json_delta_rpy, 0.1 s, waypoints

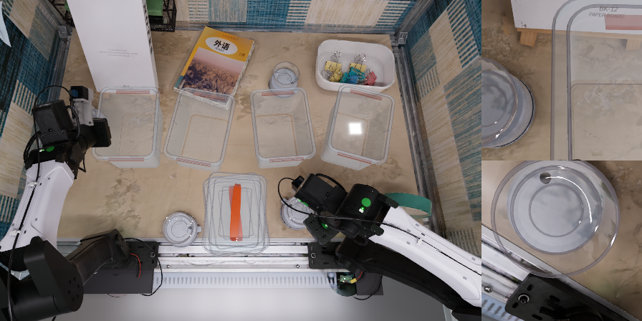R 76 -208 124, 1 1 -100, 62 -79 0, 0. L 331 356 125, 66 -2 -75, 2 -100 4, 2. Camera 1 3 877, 30 -2 -96, 0 -100 3

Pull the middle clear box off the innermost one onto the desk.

{"right": {"position": {"x": 0.0, "y": -0.1, "z": -0.2}, "rotation": {"roll": -0.1, "pitch": 0.0, "yaw": 0.2}}, "left": {"position": {"x": 8.7, "y": -4.1, "z": -7.7}, "rotation": {"roll": -1.2, "pitch": -1.8, "yaw": -0.8}, "grip": 0.00}}
